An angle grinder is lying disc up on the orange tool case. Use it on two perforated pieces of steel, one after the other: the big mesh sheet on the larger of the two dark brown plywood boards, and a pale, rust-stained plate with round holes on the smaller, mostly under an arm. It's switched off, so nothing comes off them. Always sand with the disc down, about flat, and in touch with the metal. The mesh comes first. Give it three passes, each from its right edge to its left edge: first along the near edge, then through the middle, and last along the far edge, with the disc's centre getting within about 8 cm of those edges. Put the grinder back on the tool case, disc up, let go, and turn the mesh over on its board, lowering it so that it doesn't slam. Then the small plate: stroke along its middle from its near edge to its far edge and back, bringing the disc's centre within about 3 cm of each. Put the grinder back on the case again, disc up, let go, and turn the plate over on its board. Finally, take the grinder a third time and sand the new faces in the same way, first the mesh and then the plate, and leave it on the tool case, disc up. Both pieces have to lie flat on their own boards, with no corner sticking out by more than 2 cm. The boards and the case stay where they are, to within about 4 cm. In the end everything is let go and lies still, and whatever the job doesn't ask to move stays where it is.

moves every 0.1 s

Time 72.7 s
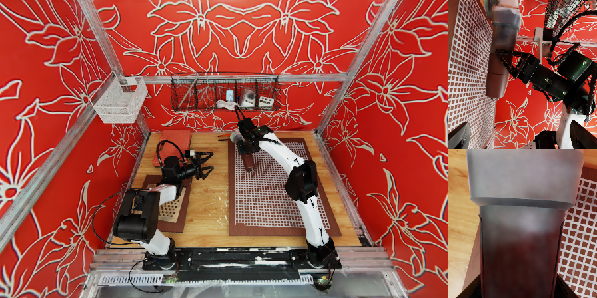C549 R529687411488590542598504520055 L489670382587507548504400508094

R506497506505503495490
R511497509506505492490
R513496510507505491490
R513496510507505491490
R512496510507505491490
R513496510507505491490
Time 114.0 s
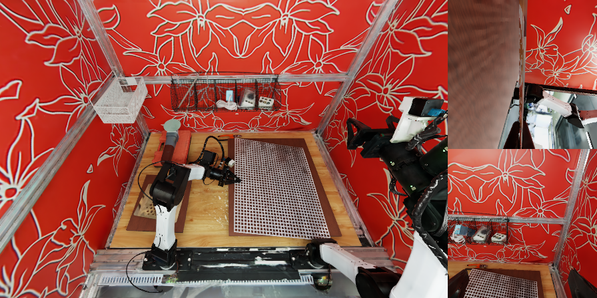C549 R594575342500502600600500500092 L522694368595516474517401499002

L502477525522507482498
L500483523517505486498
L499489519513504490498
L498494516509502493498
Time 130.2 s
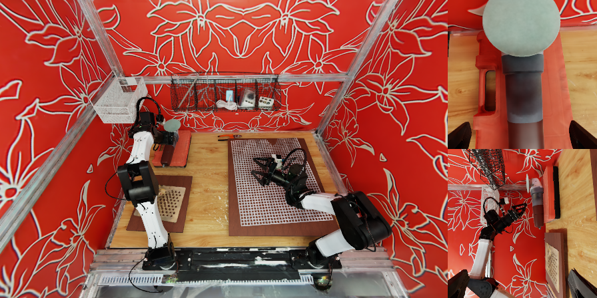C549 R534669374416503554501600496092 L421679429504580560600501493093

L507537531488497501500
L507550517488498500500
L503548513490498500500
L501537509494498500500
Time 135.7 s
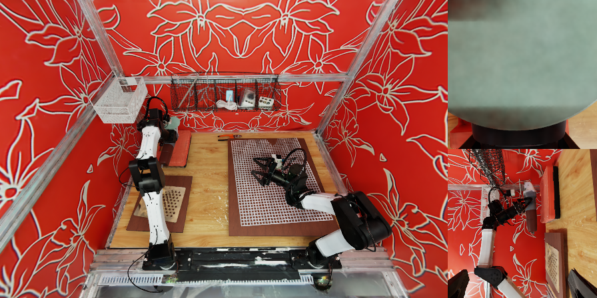C549 R534669374416503554501600496092 L426687432506587549600497494058

L494487496503498504490
L494486497503498504490
L494487498503499503490
L495489501503499502490
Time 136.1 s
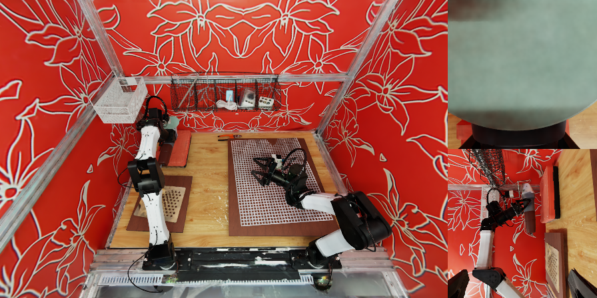C549 R534669374416503554501600496092 L425684431503586550600499495058

L498495502
L498501502
L498505503
L499506503
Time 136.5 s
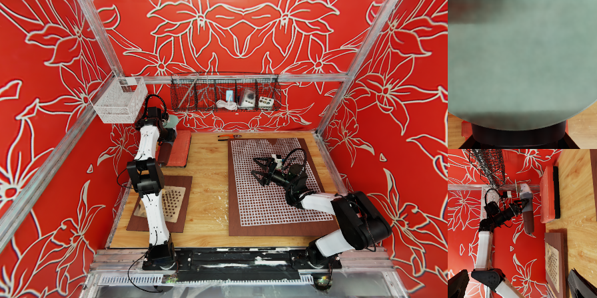C549 R534669374416503554501600496092 L425682431502586551600500495058

L499504503
L499504503
L514500500501501493490
L529496498502502486490
L533495497502502484490
L542489491502502479490
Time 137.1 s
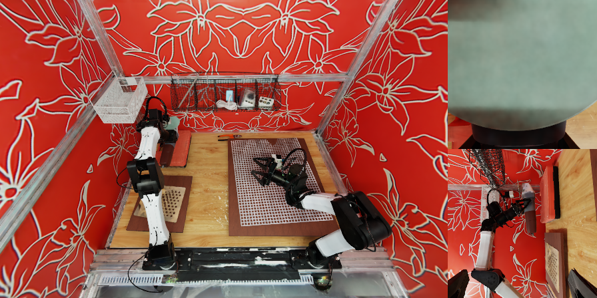C549 R534669374416503554501600496092 L428686430508586550600493496058

L551481488502502476490
L550477489503502477490
L555474489503503474490
L558475488503503472490
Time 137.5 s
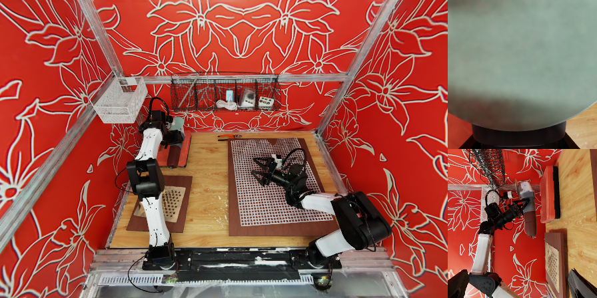C549 R534669374416503554501600496092 L439683427522583551597477496058

L552480489502503474490
L554483486500503473490
L557483486499504471490
L552483487499504473490
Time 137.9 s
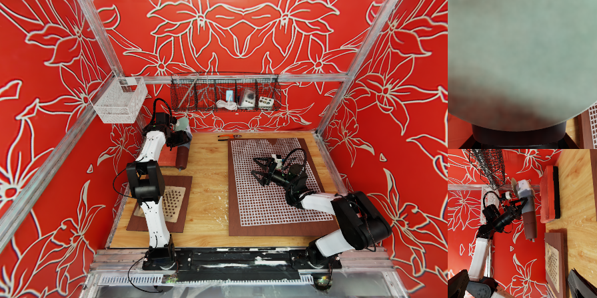C549 R534669374416503554501600496092 L450681423535579551592461497058

L556480486500505471490
L559476485501506469490
L554476486501506471490
L557474485501507469490
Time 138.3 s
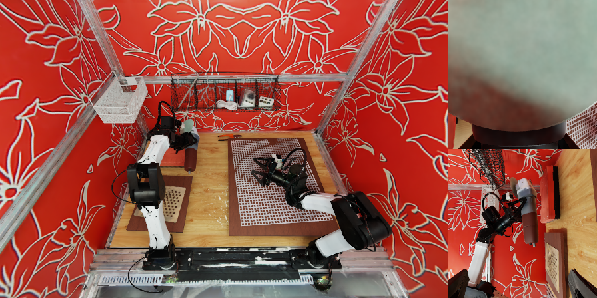C549 R534669374416503554501600496092 L461680419547572551584446499058

L560472485501507468490
L554473487501507470490
L557472485501508469490
L560470484502509468490
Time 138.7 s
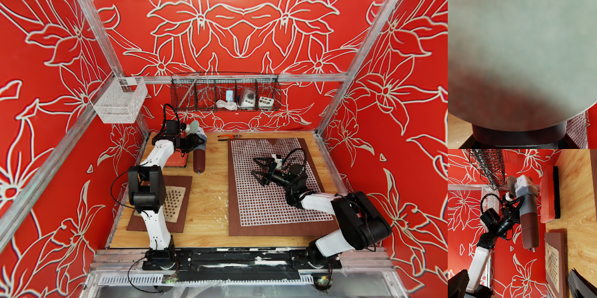C549 R534669374416503554501600496092 L472679416558563552574433500058

L551471486502509471490
L554468485503509470490
L557465485504509469490
L548466487505509473490
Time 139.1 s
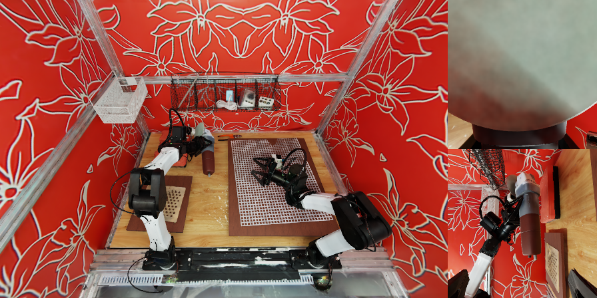C549 R534669374416503554501600496092 L483679412567553552561421502058

L553463486506510471490
L555460486507510470490
L546461488508509474490
L548460486508508472490
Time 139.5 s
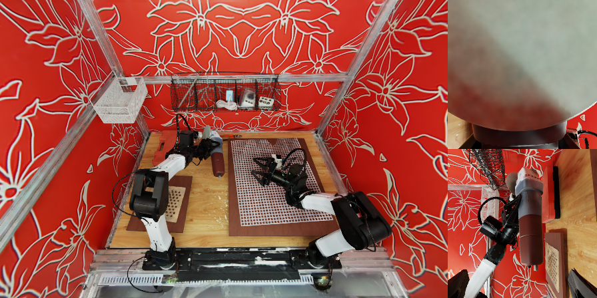C549 R534669374416503554501600496092 L494678409574541552547412504058

L550458485509506470490
L551456484510505469490
L549455485510504471490
L542453489511503473490
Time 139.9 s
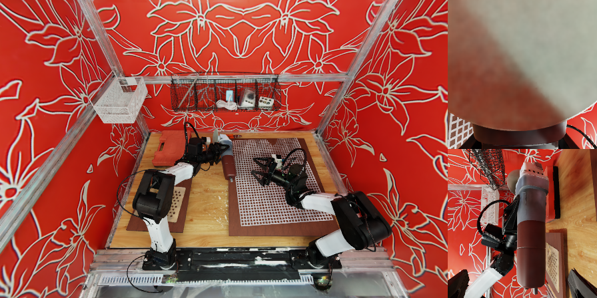C549 R534669374416503554501600496092 L508677403581528551528404506058

L527454496513502478490
L519458500513501480490
L515464502512500482490
L514470502510500484490
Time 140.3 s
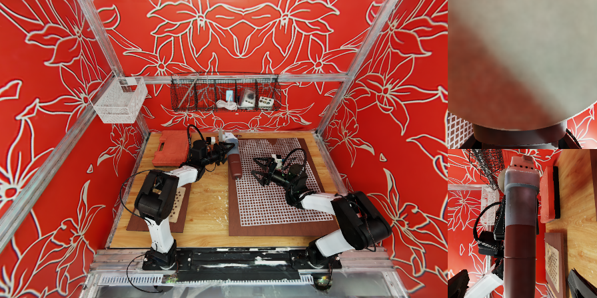C549 R534669374416503554501600496092 L514670401584515552516401503058

L514476501509500485490
L516480498509501486490
L517484497508502487490
L516486499508501488490
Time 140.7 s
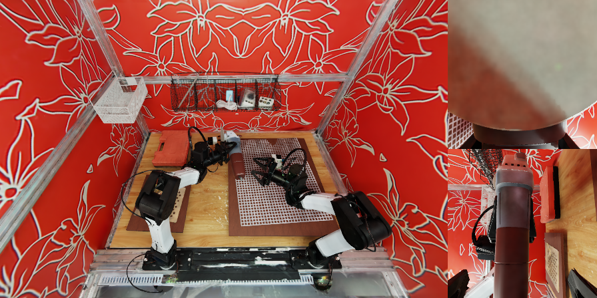C549 R534669374416503554501600496092 L517667399585509552510400502058

L514487501508500488490
L510489503508500489490
L507491505507499490490
L504492506507499492490
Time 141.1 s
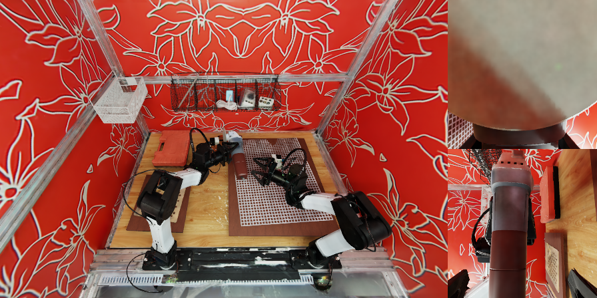C549 R534669374416503554501600496092 L519667398585506552506400502058

L504492506507499492490
L504491505507500493490
L504491505508500493490
L504491504508500493490
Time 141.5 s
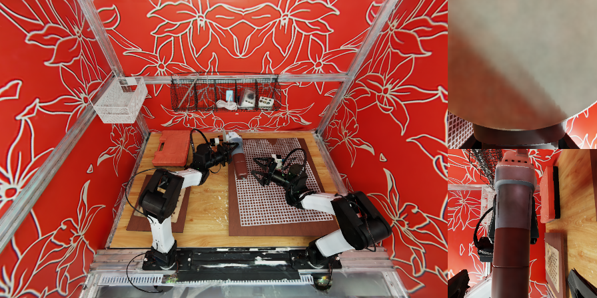C549 R534669374416503554501600496092 L519668399585506552505400503058

L503486503509500494490
L502477501511500494490
L501468499514500493490
L500464499515500493490
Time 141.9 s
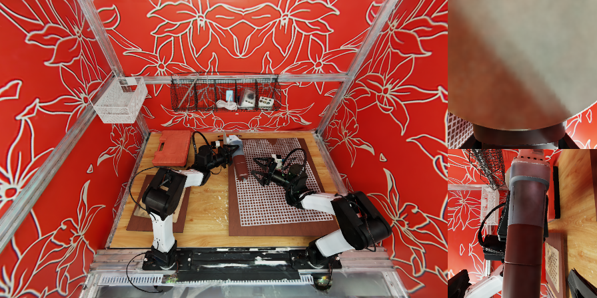C549 R534669374416503554501600496092 L520673400585509552505401509058

L500464499515500493490
L500464499515500494490
L500465499515500494490
R494502512496496502500 L500465499515500494490
R489504524493493505500 L500465499515500494490
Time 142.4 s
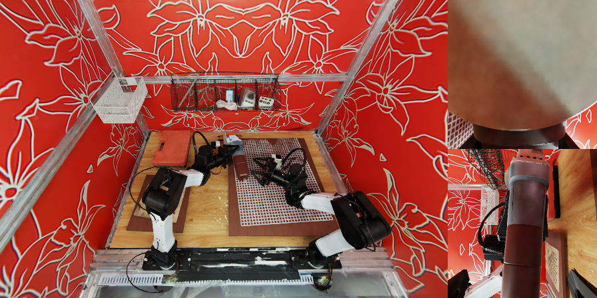C549 R533670375415504552501600494092 L520673400585509552505401509058

R476503532492492505500 L499465499515500494490
R468500533494494505500 L499465500515500494490
R466495525498496504500 L499465500515500494490
R465495519499497503500 L499465500515500494490
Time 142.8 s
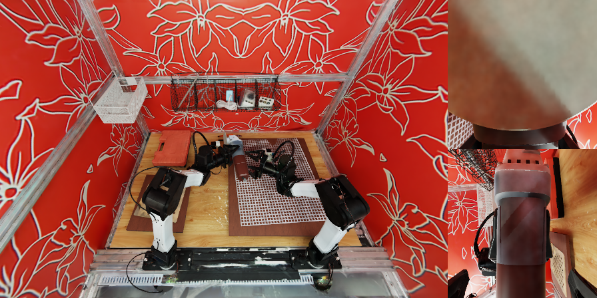C549 R526671384412504547498599488092 L520673400585509552505401509058

R470498515 L499466500515500494490
R476499516 L499466500515500494490
R485501513 L499466499515500494490
R492503510498502500500 L499466500515500494490
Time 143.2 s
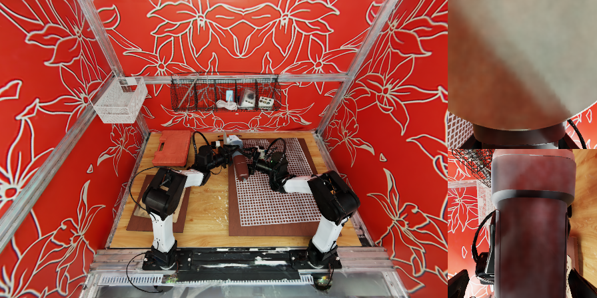C549 R518669387411502545497599490092 L520673400585509552505401509058

R497505507497502500500 L499466500515500493490
R497505507497502500500 L500467500514500493490
R497504506 L500468500514500494490
R497504506 L500469500514500494490
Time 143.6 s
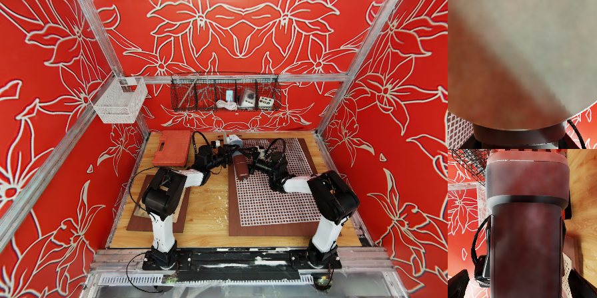C549 R518670388411502546496599489092 L520673400585509552505400508058

R497504504 L500469500514500494490
R498503503 L500470500513500494490
R499501501 L500471500513500494490
L500471500513500494490
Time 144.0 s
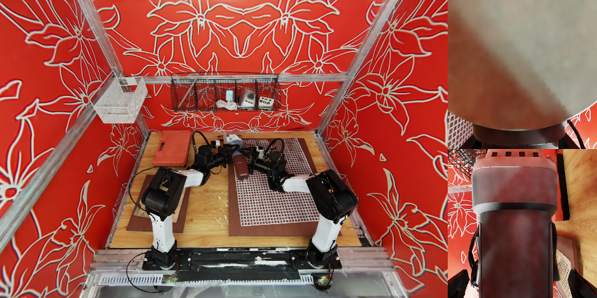C549 R517671389412503547497599487092 L520672400585508552505400507058

L500472500513500494490
L500472500513500494490
L500472500513500494490
L500473500513500494490
L499473500513500494490
L499473499513500494490
L500473499512500494490
R500497500500500500460 L500473499513500494490
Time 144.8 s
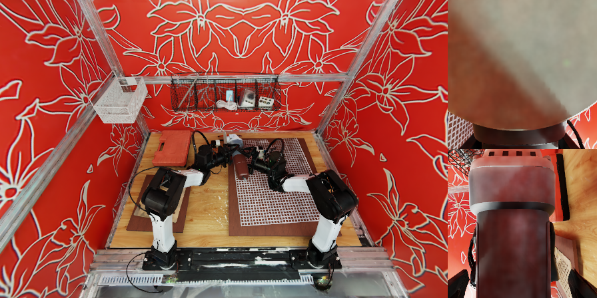C549 R517671389412503547497599487083 L520672400585508552505400507058

R501495500500500500460 L500473499513500494490
R501495500500500500460 L499473499513500494490
R501498499499500500460 L500473499513500494490
R501491498503500501460 L500480499510500496490
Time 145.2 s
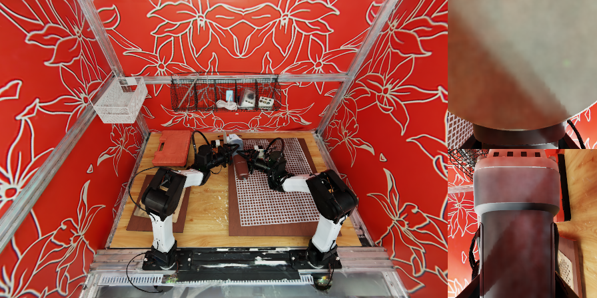C549 R517670389412503547496599487055 L520672400585508553505400507058

R502486498505500502460 L500486499507500497490
R502482498507500503490 L500490499505500498490
R502482498507500503490 L500490499505500498490
R502478497509500504490 L500493499503500499490
R502475497510500505490 L500496499502500499490
R502472497512500505490 L500499499501500500490
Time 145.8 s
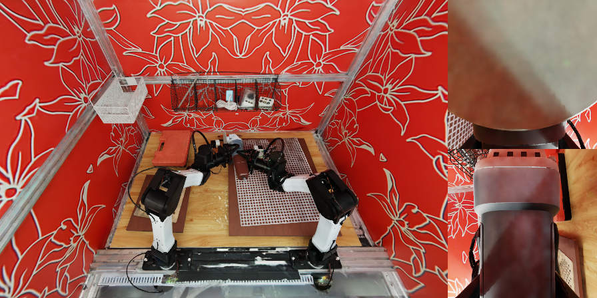C549 R517670389412502547496599487055 L520672400585509553506400507058

R502470497513500506490 L501502500500500500490
R503468497515500506490 L501506500498499501490
R503467497515500506490 L501507500
R503467497515500506490 L501508500
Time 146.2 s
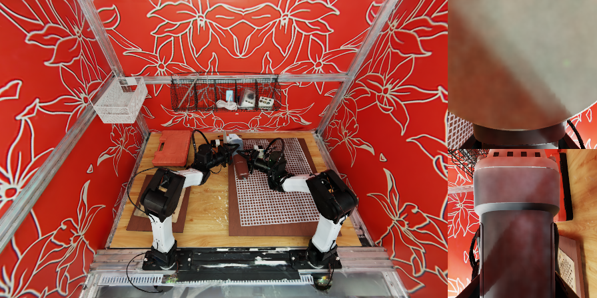C549 R517669389412502547495599487055 L520671400585509553506400507058

R503468497515500506490 L501509500
R503469497515500505490 L501509500
R503469497515500505490 L501509500
R503469497515500505490 L501509500
R503469497515500505490 L501509500
R502469497515500505490 L501508500
R502469497515500505490 L501508499
R502470496514500505490 L501508499
R502470496514500505490 L501508499
R502471496514500505490 L501508499
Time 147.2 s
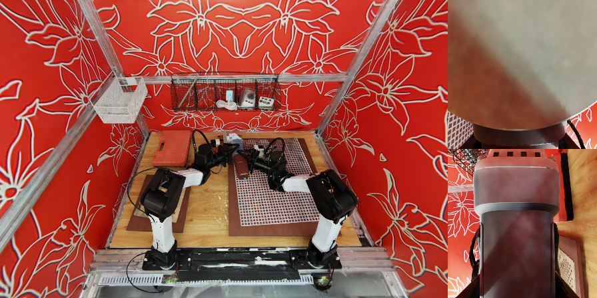C549 R517669389412501547495599488055 L520671400584509553506400506058

R502471497513500505490 L500509499497500500490
R501472497512500505490 L500509499496500500490
R501474497511500505490 L500510499495500500490
R501474497511500505490 L500511499495500500490
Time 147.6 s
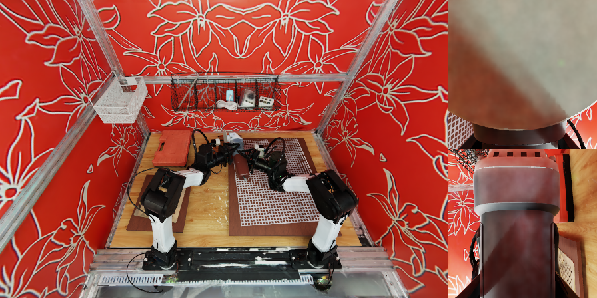C549 R517669389412500547495599490055 L520670400584508553506400504058

R501475497510500505490 L500511499495500500490
R501475497510500505490 L500511499495501500490
R501475497510500505490 L500511499495500500490
R501475497510500505490 L499510499495500500490
R501475497510500505490 L499510500495500500490
R501475497510500505490 L499510500495500500490
R502460495517500508490 L500511499495500502537
R503445493523500510490 L500513499494499503537
R503438492526500512490 L500515499495500505531
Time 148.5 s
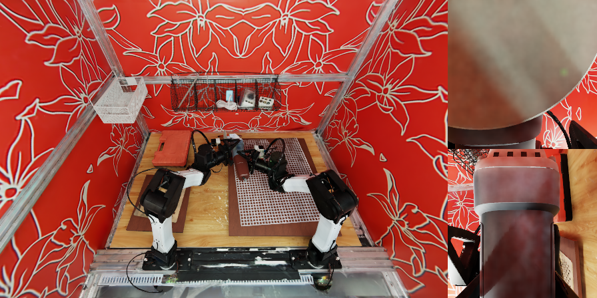C549 R517670389412501547496599490055 L521666400584503554499400507093

R503435493526500512490 L486529492494500511500
R503435493526500512490 L474532483494501512500
R503436493525500512490 L473534482494501513500
R504438494524500512490 L467534481495501513500
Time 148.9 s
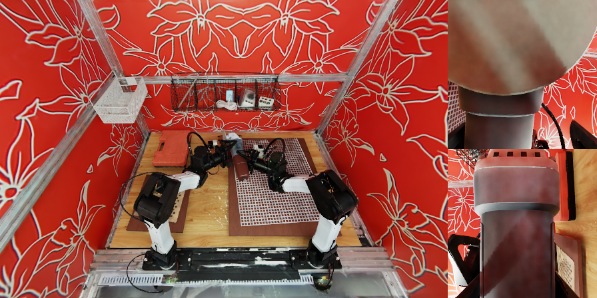C549 R516668388411499545495600492055 L517664395584503553497401510094

R505440495523501512490 L463535481496501513500
R506441496522501511490 L461536480496500513500
R502443493525500508490 L461532480496498514500
R496444488528498506490 L463534479493497514500
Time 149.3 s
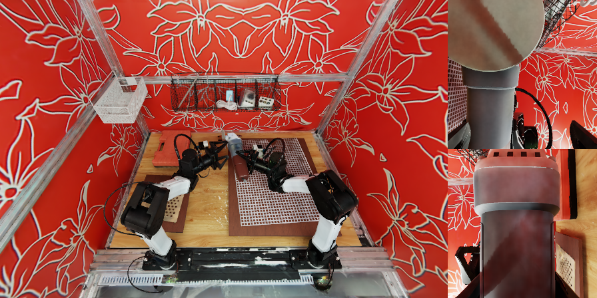C549 R516668387410499545495600494055 L506658389583499556495400505094

R493446484530496504490 L463538479490496515500
R489447481531494502490 L462537481488494516500
R485448477532492501490 L463538483485491516500
R481448474532491500490 L464539484483490517500
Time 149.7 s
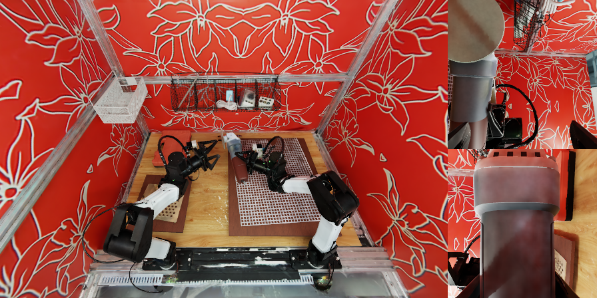C549 R514668385410502543503600502055 L495648382579495561494400500094

R484447477529491503490 L473550491483492517500
R484447478530491503490 L472553494481490517500
R484446480530491503490 L469555495479489517500
R483447480531491502490 L463549491479486517500
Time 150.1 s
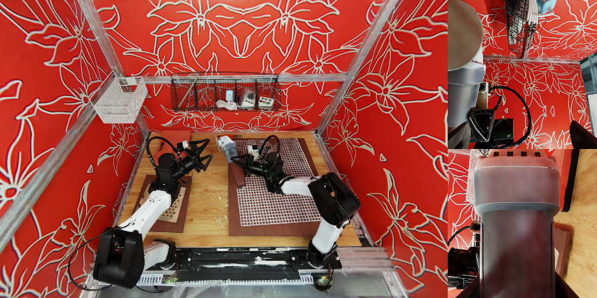C549 R510670380407506536510599510055 L487641377574496567494400501094

R486445484529492504490 L470549494481489517500
R484444482530491504490 L471549495480489516500
R482444481530489504490 L469550497478489516500
R480444479531489503490 L463541495479487516500
